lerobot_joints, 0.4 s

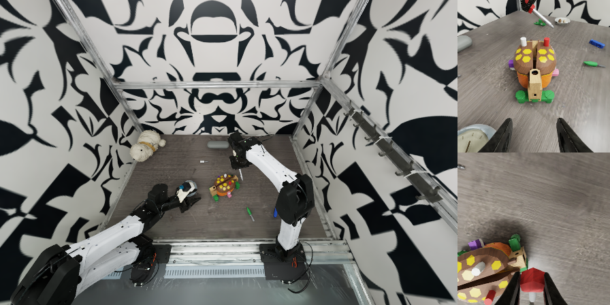R joints 29 107 98 -65 8 14, 376 -121 158, 30 2 -95, 25 -97 6, 23. L joints -26 60 17 17 31 16, 232 97 112, 46 -78 -42, -86 -50 0, 46. Camera -54 -57 801, 63 -1 -78, -1 -100 1
{"right_j1.pos": 28.7, "right_j2.pos": 107.4, "right_j3.pos": 98.5, "right_j4.pos": -65.2, "right_j5.pos": 7.7, "right_j6.pos": 13.6, "right_grip.pos": 25, "left_j1.pos": -26.5, "left_j2.pos": 60.5, "left_j3.pos": 16.7, "left_j4.pos": 17.4, "left_j5.pos": 30.6, "left_j6.pos": 15.7, "left_grip.pos": 50}

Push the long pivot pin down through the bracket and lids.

{"right_j1.pos": 38.5, "right_j2.pos": 95.1, "right_j3.pos": 83.6, "right_j4.pos": -40.1, "right_j5.pos": 15.8, "right_j6.pos": 10.9, "right_grip.pos": 0, "left_j1.pos": -26.5, "left_j2.pos": 60.6, "left_j3.pos": 16.9, "left_j4.pos": 17.2, "left_j5.pos": 30.9, "left_j6.pos": 15.8, "left_grip.pos": 50}
